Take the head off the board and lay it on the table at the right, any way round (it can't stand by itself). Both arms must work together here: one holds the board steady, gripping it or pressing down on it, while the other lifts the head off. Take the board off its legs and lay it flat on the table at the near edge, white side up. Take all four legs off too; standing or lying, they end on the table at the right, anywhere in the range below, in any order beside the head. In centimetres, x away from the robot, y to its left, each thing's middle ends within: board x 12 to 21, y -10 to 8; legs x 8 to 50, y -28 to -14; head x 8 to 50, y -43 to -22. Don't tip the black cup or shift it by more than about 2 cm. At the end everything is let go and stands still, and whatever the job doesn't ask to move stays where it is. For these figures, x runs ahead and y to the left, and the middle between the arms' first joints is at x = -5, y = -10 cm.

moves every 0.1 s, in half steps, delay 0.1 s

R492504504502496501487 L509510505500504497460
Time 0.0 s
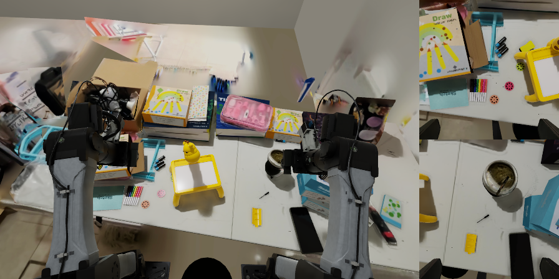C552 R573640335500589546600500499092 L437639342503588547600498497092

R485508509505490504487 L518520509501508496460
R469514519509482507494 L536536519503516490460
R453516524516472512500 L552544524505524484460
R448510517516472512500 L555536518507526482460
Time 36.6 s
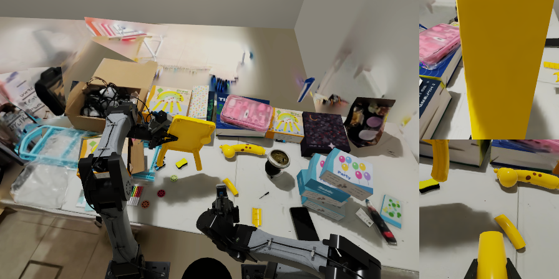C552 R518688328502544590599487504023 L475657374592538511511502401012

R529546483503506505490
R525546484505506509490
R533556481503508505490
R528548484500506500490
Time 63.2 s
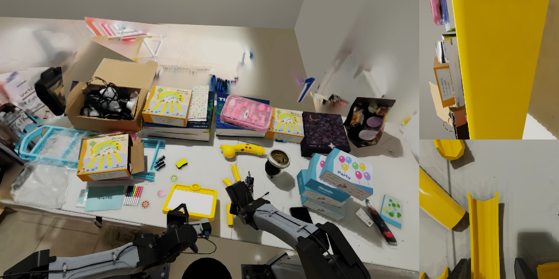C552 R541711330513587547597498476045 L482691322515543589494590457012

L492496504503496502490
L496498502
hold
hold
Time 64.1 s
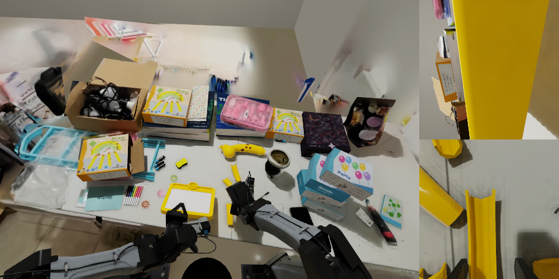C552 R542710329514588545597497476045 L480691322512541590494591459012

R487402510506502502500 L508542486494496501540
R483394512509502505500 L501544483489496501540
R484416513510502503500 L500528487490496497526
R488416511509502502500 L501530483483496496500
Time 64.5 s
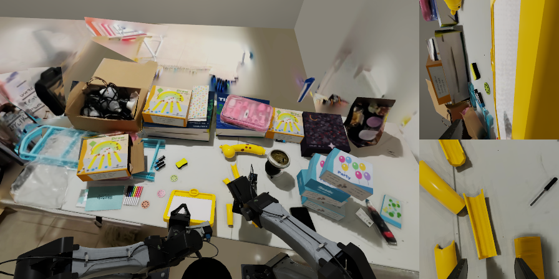C552 R542698327514588544597497476045 L481698320510544589492590456050

R492412507 L502536476476498498500
R491426511506502502500 L509526479478500495500
R490438515510500503500 L522514476480500489500
R494452508 L524514470480502489500
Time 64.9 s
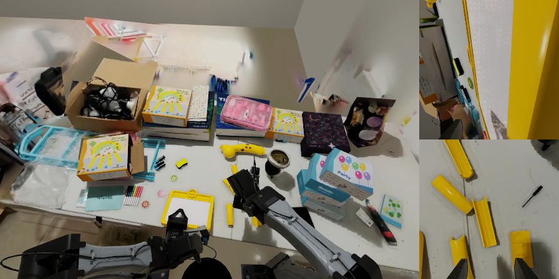C552 R541687327514588545597497476045 L478704317506553585488585448050

R494462508 L520510462483500489500
R493468512 L518504455487500487500
R495478509 L519488457493498484500
R497482507 L518474461497494482500
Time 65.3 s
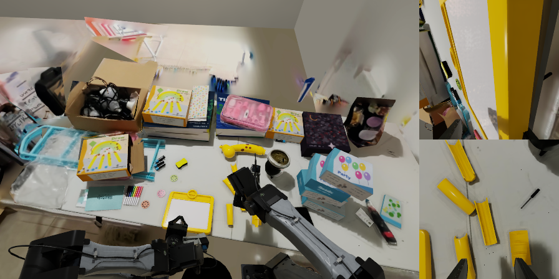C552 R541684327514588546597497476045 L478707310506559581484580442050

R497482507 L519444469498492480500
R497482507 L520426478499490479500
R495486506 L524436486499492476500
R498492503 L522444489499494479500
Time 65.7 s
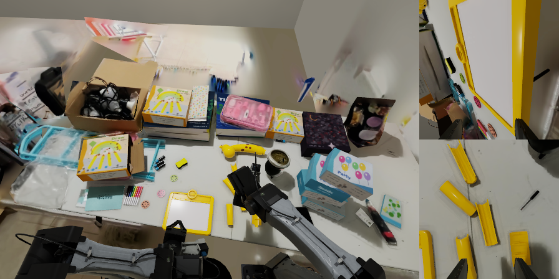C552 R540683328514587547597498476045 L478700305506559580485580442050

L515450491498496486500
L513450493499496489500
L516456493499498489500
L513462493498498490500
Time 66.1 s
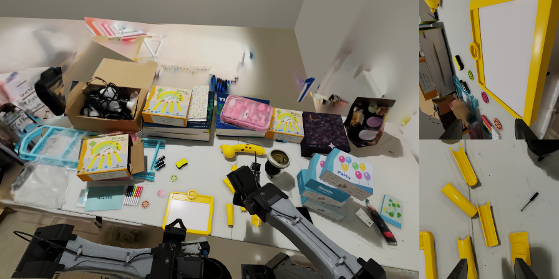C552 R540682328514587548597498476045 L478693304506559581489581442050

L512468494498498490500
L512470494498500490500
L511472493498500493500
L509472495498500493500
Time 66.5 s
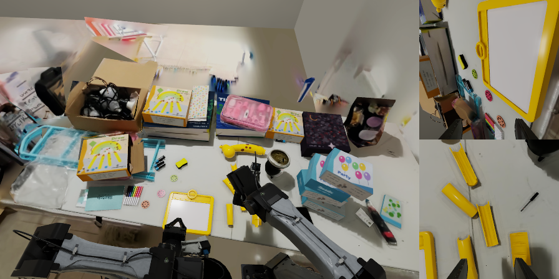C552 R540682328514587548597498476045 L479689304507558581490581442050

L511472496498500493500
L511476496498500493500
L511482496497500495500
L509486495
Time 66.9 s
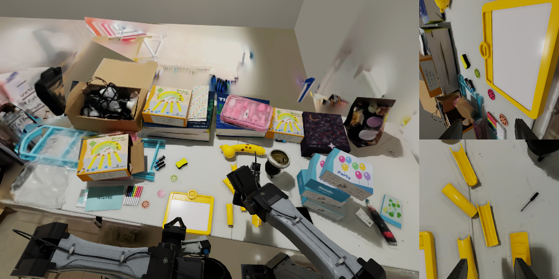C552 R540682328514587548597498476045 L479687304507558581491581442050

L508488496
L508488496
L508488496
L505492497
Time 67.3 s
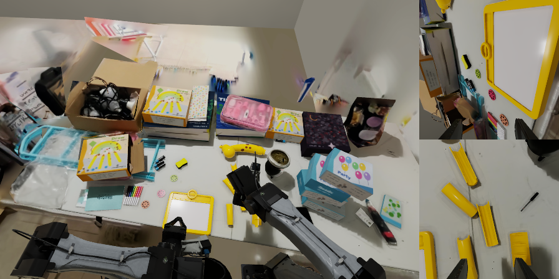C552 R540682328514587547597498476045 L479686304508558581492581442050

L502498497
hold
hold
hold
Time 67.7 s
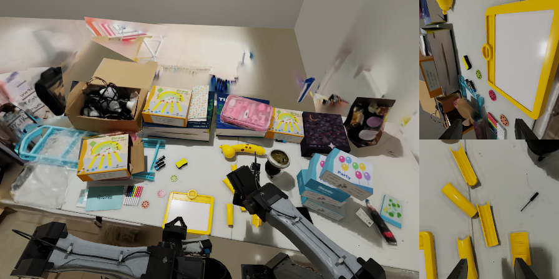C552 R540682328514587547597498476045 L480685303508559580492581442050

hold
hold
hold
hold
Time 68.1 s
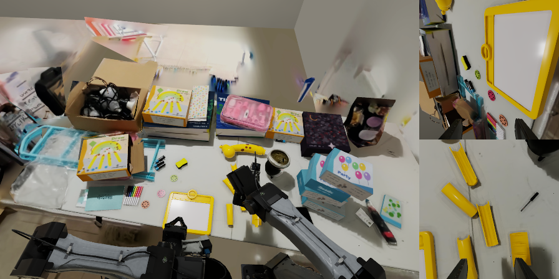C552 R540682328514587547597498476045 L480685303508559580492580441050

hold
hold
hold
hold
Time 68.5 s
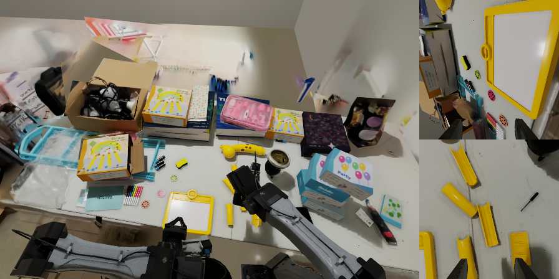C552 R540682328514587547597498476045 L480685303508559580492580441050

hold
hold
hold
hold
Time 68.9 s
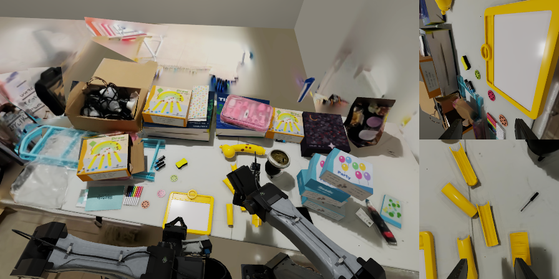C552 R540682328514587547597498476045 L480685303508559580492580441050

hold
hold
hold
hold
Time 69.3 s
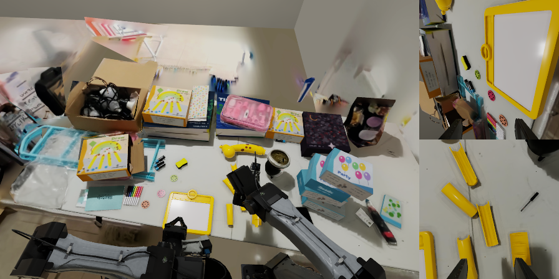C552 R540682328514587547597498476045 L480685303508559580492580441050

done
